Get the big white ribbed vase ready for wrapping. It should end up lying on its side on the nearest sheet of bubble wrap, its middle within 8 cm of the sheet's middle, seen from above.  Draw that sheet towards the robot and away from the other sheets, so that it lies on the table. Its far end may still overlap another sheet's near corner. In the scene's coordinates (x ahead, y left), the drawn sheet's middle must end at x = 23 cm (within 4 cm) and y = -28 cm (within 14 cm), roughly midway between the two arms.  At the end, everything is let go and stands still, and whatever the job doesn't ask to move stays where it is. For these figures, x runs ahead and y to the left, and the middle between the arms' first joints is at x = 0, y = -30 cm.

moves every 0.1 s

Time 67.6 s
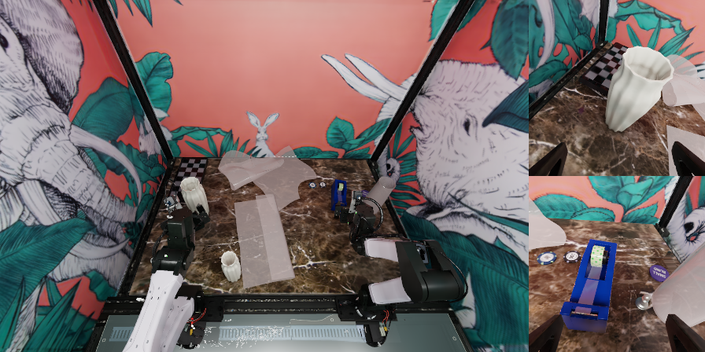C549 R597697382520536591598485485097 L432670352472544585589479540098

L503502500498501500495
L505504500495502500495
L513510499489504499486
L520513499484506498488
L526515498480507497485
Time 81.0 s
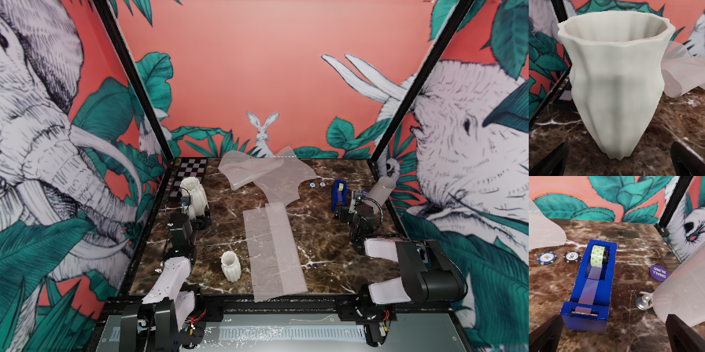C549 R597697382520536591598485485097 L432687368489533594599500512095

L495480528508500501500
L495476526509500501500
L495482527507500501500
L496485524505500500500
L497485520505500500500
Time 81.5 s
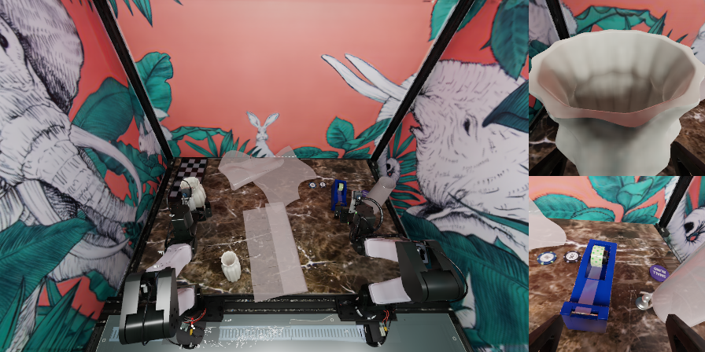C549 R597697382520536591598485485097 L431686376489530595599500512095

L497485518505500500500
L497487516504500500500
L497490513503500500500
L498490513
L498491513
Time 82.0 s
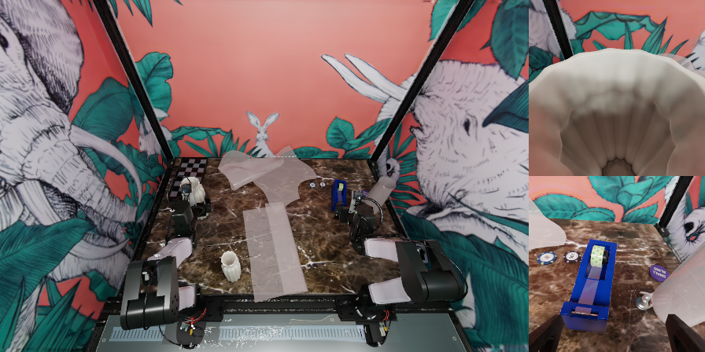C549 R597697382520536591598485485097 L430684381489528595599500512095

L497491513
L498491510
L498491507
L498491505
L498492505
L498492505
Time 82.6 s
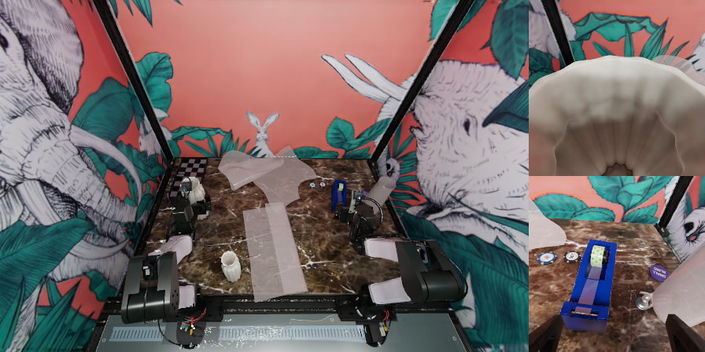C549 R597697382520536591598485485097 L430684382489528595599500512095

L499492505
L499494504
L499498502
hold
hold
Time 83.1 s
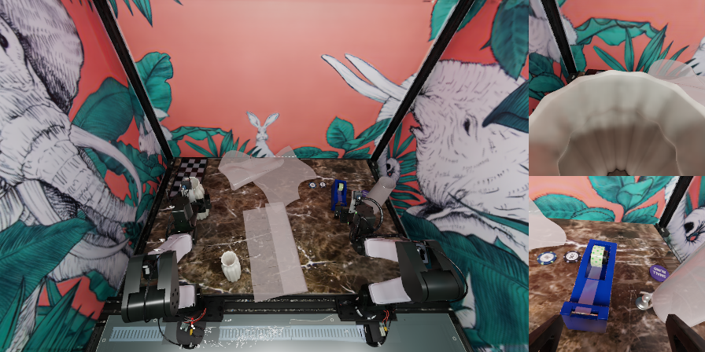C549 R597697382520536591598485485097 L429682383489526596599500512095

hold
hold
L500499500500500500460
L500499500500500500460
L500500500500500500460
L500499500500500500460
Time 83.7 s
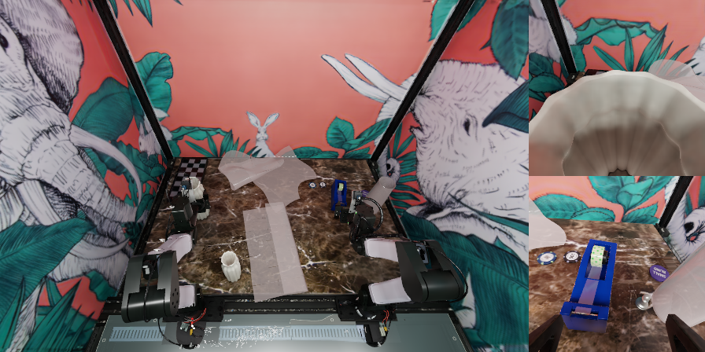C549 R597697382520536591598485485097 L429682383489526596599500512085

L500500500500500500460
L500496500
L500493500
L501483500
L501472500
L502467499
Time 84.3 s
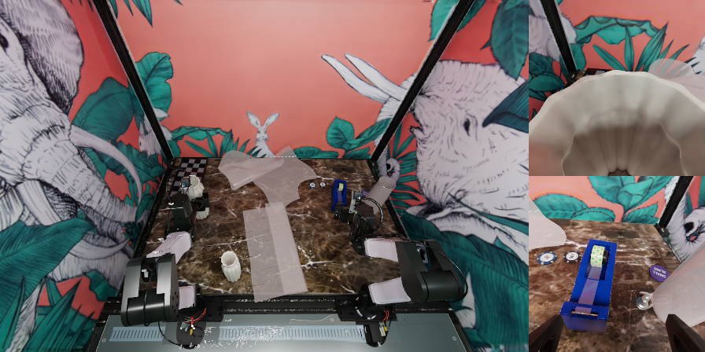C549 R597697382520536591598485485097 L429679384489528595599500512085

L502466499
L502479498
L501491497
L501496497
L501493498
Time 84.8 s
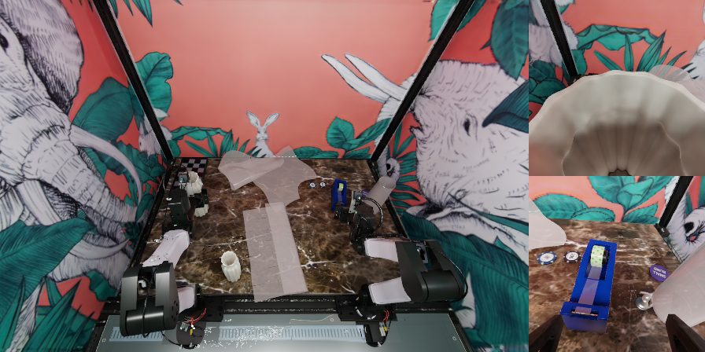C549 R597697382520536591598485485097 L429675384489529595599500512085

L502490499503499500490
L502489499503499500490
L501489499503499500490
L500491500503500501490
L501494501
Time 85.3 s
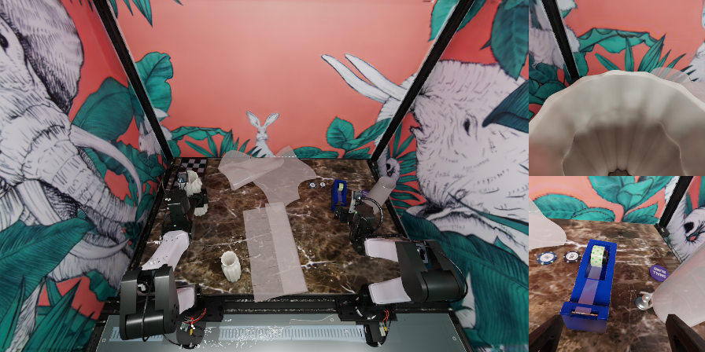C549 R597697382520536591598485485097 L429673383488527595599500512085

L501497501
L501497501
L500497501
L500497501
L500497501
L500498501
L500498501
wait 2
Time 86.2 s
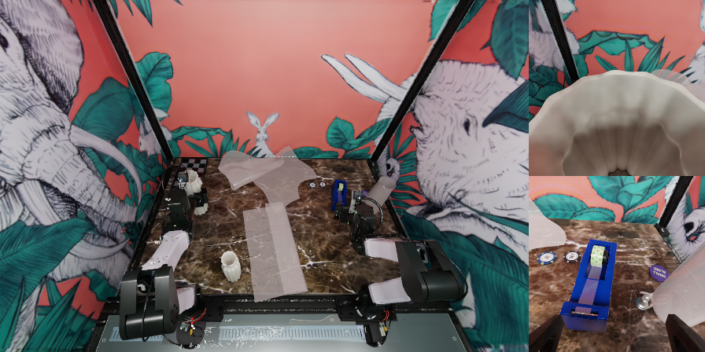C549 R597697382520536591598485485097 L429672384488526596599500512085

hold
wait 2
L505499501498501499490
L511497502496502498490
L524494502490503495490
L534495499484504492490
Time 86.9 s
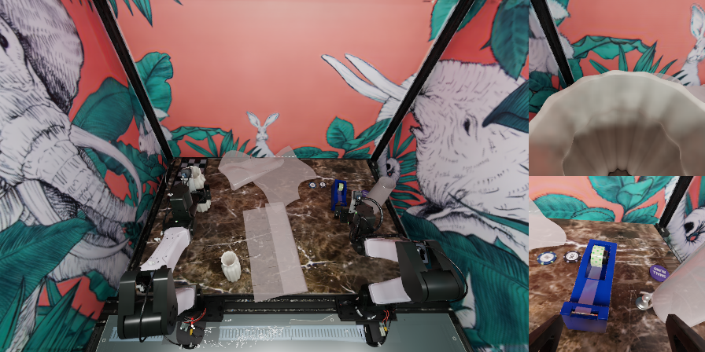C549 R597697382520536591598485485097 L435667386492527596600499508084

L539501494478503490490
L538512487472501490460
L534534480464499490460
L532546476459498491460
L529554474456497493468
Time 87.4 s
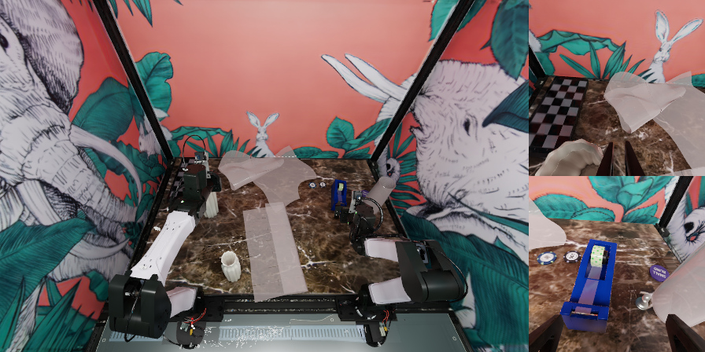C549 R597697382520536591598485485097 L453656387503543590599488502005

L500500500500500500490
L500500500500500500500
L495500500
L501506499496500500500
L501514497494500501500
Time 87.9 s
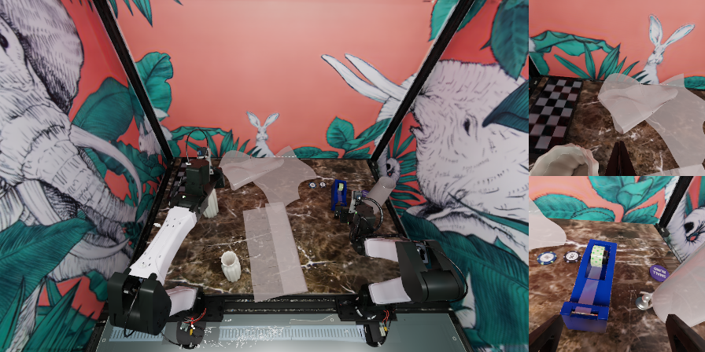C549 R597697382520536591598485485097 L455652388504541591599486502000

L500519497493500501500
L499520497493500501500
L499520497493500501500
L499520497493500501500
L499519497493500501500
L499517497494500501500
L499512498496500500500
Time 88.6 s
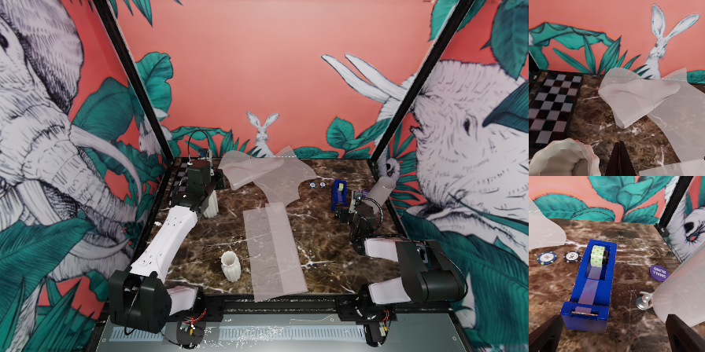C549 R597697382520536591598485485097 L455655387504545589599487502000

L499508498
L499505499
L500502499
hold
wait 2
L498495497502500501514
